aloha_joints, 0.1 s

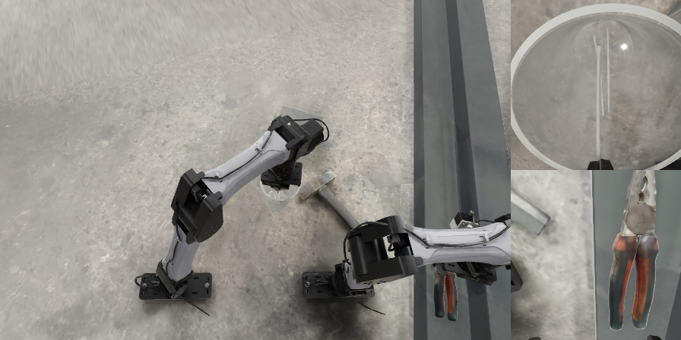R joints -88 78 76 -85 2 -72, 10 -456 193, -2 -5 -100, -26 -96 5, 64. L joints -50 116 113 -89 1 -42, 241 -60 168, -3 2 -100, -14 -99 -2, 2. Camera -123 17 952, 47 -1 -88, -1 -100 1
[-0.880, 2.021, 1.977, -1.549, 0.019, -0.734, 0.02, -1.527, 1.355, 1.324, -1.477, 0.029, -1.260, 0.69]

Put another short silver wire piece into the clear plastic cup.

[-0.843, 2.131, 1.988, -1.553, 0.112, -0.682, 0.00, -1.527, 1.355, 1.324, -1.477, 0.029, -1.260, 0.70]
